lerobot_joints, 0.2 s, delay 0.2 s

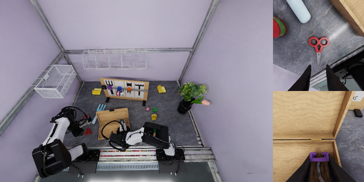R joints 79 112 55 -8 51 59, 204 43 26, 81 10 -57, 12 -99 0, 38. L joints 24 67 41 -64 0 68, 149 365 66, 0 0 -100, -71 -70 0, 36. Camera -120 -66 886, 63 0 -77, -1 -100 -1
{"right_j1.pos": 79.0, "right_j2.pos": 112.4, "right_j3.pos": 55.5, "right_j4.pos": -8.4, "right_j5.pos": 50.7, "right_j6.pos": 59.3, "right_grip.pos": 40, "left_j1.pos": 23.8, "left_j2.pos": 66.6, "left_j3.pos": 40.9, "left_j4.pos": -64.1, "left_j5.pos": 0.0, "left_j6.pos": 68.5, "left_grip.pos": 39}

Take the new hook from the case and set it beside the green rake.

{"right_j1.pos": 79.0, "right_j2.pos": 108.8, "right_j3.pos": 57.4, "right_j4.pos": -14.0, "right_j5.pos": 50.7, "right_j6.pos": 59.2, "right_grip.pos": 33, "left_j1.pos": 23.8, "left_j2.pos": 66.6, "left_j3.pos": 40.9, "left_j4.pos": -64.1, "left_j5.pos": 0.0, "left_j6.pos": 68.5, "left_grip.pos": 39}
